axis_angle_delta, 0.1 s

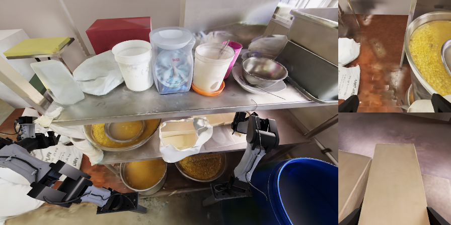R 377 -583 44, 27 -82 -49, -94 -33 3, 80. L 274 583 307, 84 -1 -54, 1 -100 2, 92. Camera -101 26 827, 65 -4 -76, -9 -100 -2

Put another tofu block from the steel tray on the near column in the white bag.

right position: 0.0 -0.1 -0.4; rotation: 0.69 -0.70 -0.20 0.6; gripper: 7.5
left position: 0.0 0.0 0.0
